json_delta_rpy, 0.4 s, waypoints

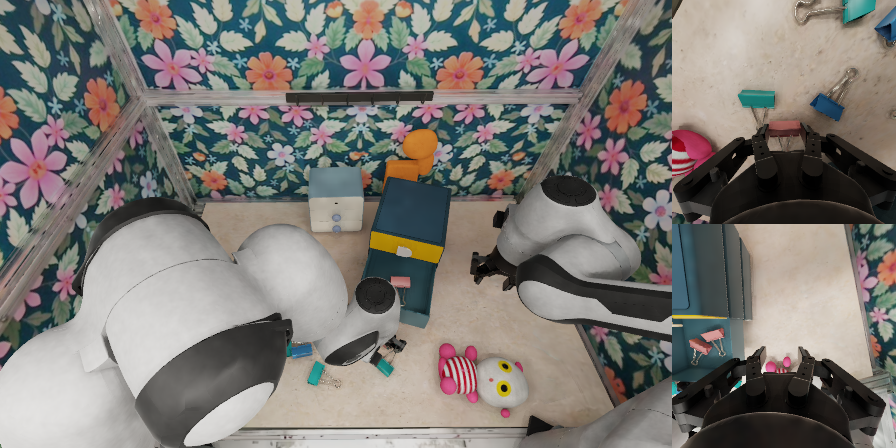R 339 -285 213, 12 -4 -99, -32 -95 0, 51. L 286 -39 41, 16 -13 -98, 64 77 0, 48. Camera -51 77 889, 65 -1 -76, -3 -100 -1

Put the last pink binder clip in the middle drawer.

{"right": {"position": {"x": 0.1, "y": 0.0, "z": 0.0}, "rotation": {"roll": 0.0, "pitch": 0.0, "yaw": 0.1}}, "left": {"position": {"x": -30.4, "y": -6.6, "z": 15.9}, "rotation": {"roll": 0.2, "pitch": 0.1, "yaw": -0.1}, "grip": 0.09}}
